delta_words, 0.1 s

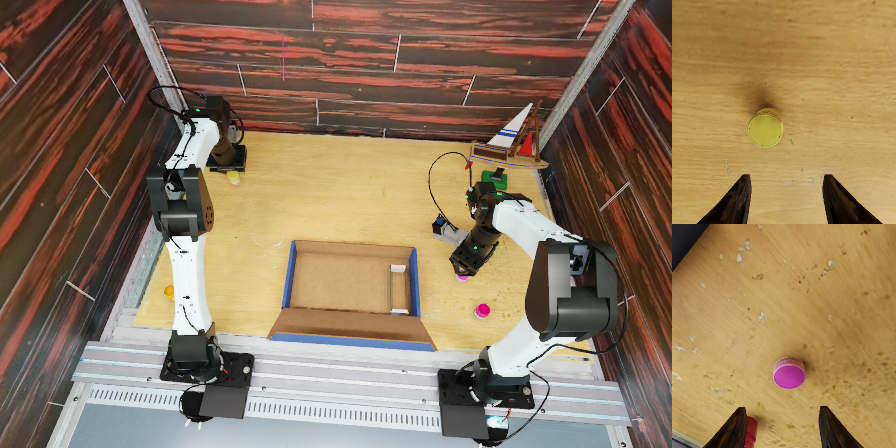R 332 817 414, 1 100 -1, 68 1 73, 50. L -287 799 708, 1 97 25, 100 -1 -1, 50. Camera 883, 1 84 55, 100 -1 0

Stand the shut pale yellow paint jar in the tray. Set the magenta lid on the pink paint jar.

R right 6 down 7 away 1 tipaway 1 cw 4 open 1 L left 12 down 3 away 6 ccw 3 open 1
